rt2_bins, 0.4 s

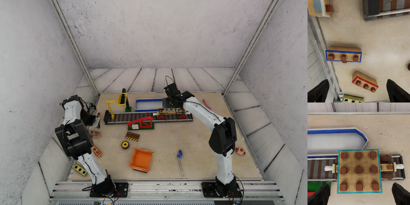R 465 -62 190, 60 1 -80, 3 -100 1, 92. L 332 462 121, 3 -6 -100, -9 -99 6, 91. Camera -125 54 880, 66 1 -75, 0 -100 -1

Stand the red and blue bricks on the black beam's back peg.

0 128 128 128 128 128 128 0 128 137 115 129 132 122 0
